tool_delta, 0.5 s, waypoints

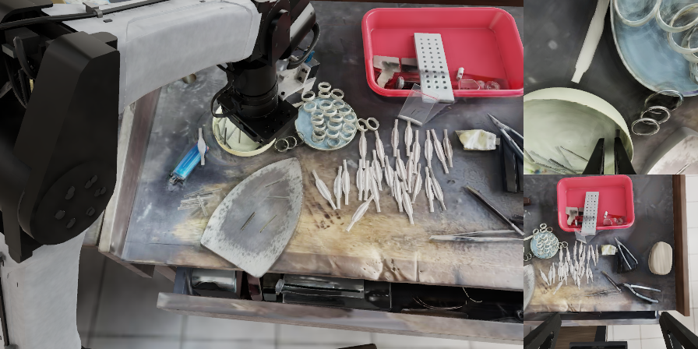R 312 253 194, 4 89 46, 100 0 -9, 95. L -21 536 310, 1 100 -1, 70 -1 -71, 11. Camera 551, -3 91 42, 100 4 0

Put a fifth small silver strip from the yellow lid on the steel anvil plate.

R500500500500500500500 L496501509500497500491
